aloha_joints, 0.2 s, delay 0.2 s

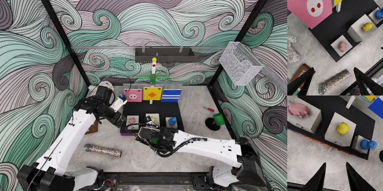R joints 69 96 76 -57 32 40, 206 -7 149, 57 -1 -82, 35 -90 25, 51. L joints -13 76 75 -65 11 24, 285 199 213, 34 -29 -89, -64 -77 0, 96. Camera -55 59 792, 65 0 -76, 0 -100 0
[-0.234, 1.335, 1.307, -1.128, 0.200, 0.415, 0.99, 1.199, 1.679, 1.335, -1.001, 0.554, 0.703, 0.53]

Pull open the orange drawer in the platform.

[-0.234, 1.335, 1.307, -1.128, 0.200, 0.415, 1.00, 1.423, 1.882, 0.927, -0.390, 1.038, 1.303, 0.48]
